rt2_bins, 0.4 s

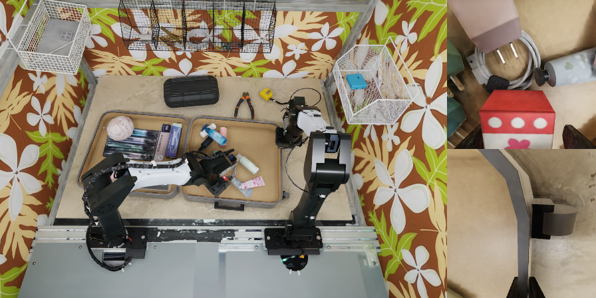R 354 -294 52, 7 15 -99, -8 -98 -15, 9. L 203 -40 44, 24 -30 -92, -76 -64 1, 69. Camera -150 -43 958, 47 -2 -88, 0 -100 2

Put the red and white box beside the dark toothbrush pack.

0 128 128 128 128 128 128 242 128 129 127 128 128 129 59
